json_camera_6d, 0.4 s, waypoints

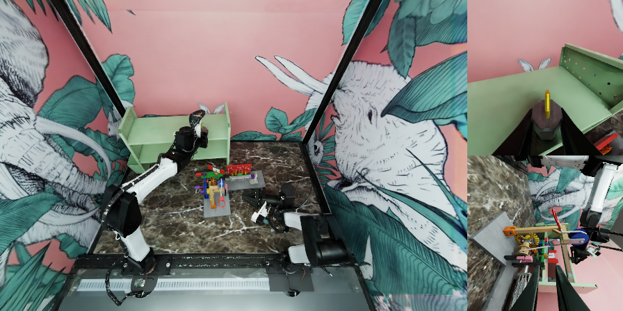R 51 189 783, -99 -10 11, -1 -71 -70, 21. L -150 -117 849, 23 -58 78, 97 20 -15, 36. Camera 891, 2 -63 -77
{"right": {"position": [0.051, 0.189, 0.783], "rotation": [-0.152, 0.695, -0.703, -0.009, -0.712, -0.702], "gripper": 0.021}, "left": {"position": [-0.150, -0.117, 0.849], "rotation": [0.069, -0.793, -0.605, 0.970, 0.196, -0.146], "gripper": 0.036}}

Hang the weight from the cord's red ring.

{"right": {"position": [0.051, 0.189, 0.783], "rotation": [-0.151, 0.695, -0.703, -0.009, -0.712, -0.702], "gripper": 0.022}, "left": {"position": [-0.153, -0.126, 0.820], "rotation": [0.059, -0.779, -0.624, 0.970, 0.193, -0.149], "gripper": 0.000}}
